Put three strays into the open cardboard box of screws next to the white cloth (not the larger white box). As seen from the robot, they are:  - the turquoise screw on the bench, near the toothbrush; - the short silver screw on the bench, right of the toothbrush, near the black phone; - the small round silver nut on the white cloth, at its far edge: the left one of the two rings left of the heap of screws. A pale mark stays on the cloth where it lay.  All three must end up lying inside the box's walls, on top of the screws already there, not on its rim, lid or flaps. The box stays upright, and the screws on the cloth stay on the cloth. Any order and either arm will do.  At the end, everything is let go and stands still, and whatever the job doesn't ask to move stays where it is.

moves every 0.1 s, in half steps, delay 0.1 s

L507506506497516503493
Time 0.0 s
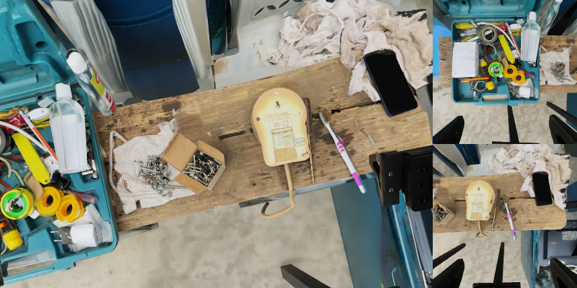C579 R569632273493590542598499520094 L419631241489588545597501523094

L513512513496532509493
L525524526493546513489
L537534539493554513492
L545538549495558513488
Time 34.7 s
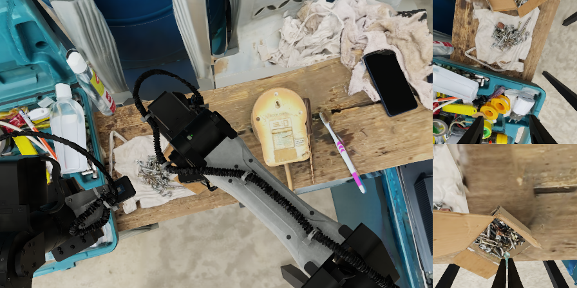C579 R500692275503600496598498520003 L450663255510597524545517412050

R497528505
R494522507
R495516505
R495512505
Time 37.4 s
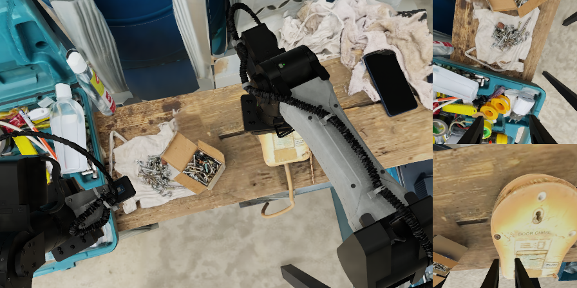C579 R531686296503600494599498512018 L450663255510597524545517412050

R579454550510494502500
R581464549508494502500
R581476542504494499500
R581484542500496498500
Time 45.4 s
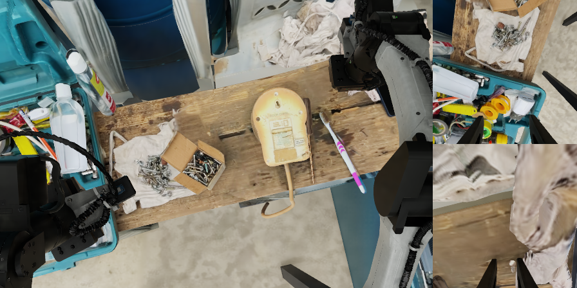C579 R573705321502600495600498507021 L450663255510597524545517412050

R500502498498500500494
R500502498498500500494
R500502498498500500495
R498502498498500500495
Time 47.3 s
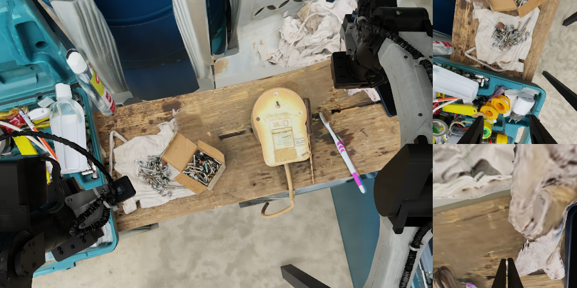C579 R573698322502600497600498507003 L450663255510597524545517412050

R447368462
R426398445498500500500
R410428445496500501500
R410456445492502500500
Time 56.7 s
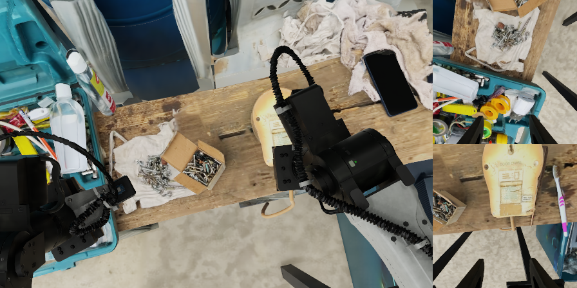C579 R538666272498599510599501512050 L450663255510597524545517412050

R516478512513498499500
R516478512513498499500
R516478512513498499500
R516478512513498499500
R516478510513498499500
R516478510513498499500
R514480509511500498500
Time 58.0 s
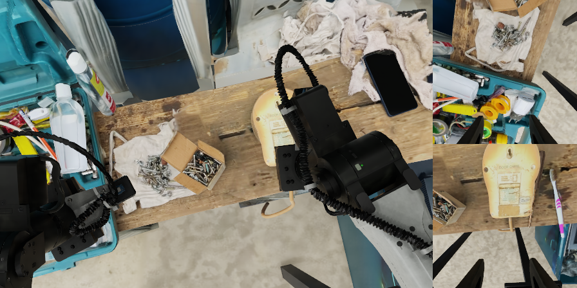C579 R539665273498599513599500513050 L450663255510597524545517412050

R510488508506500499500
R507492506
R502496502
hold
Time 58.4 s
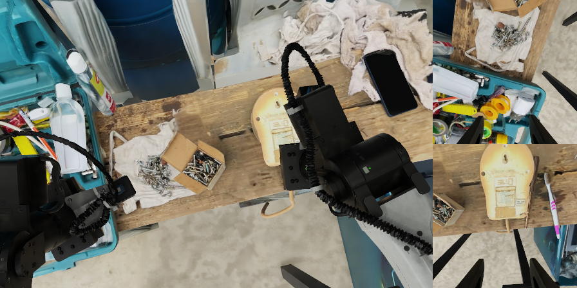C579 R540664274499599515599499513050 L450663255510597524545517412050

R500496502
hold
hold
hold
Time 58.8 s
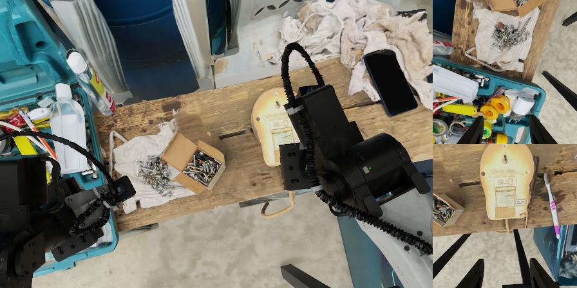C579 R540664274499599515599499513050 L450663255510597524545517412050

hold
hold
hold
hold
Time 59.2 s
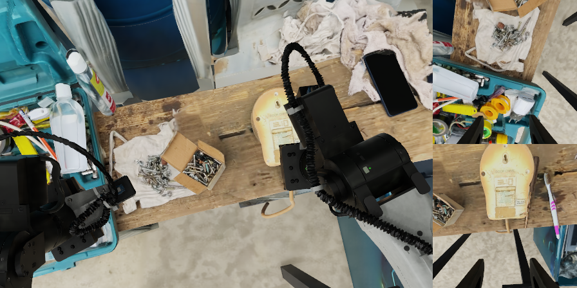C579 R540664274499599515599499513050 L450663255510597524545517412050

hold
hold
hold
hold
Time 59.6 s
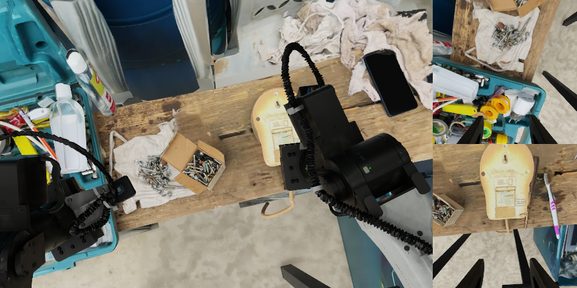C579 R540664274499599515599499513050 L450663255510597524545517412050

done
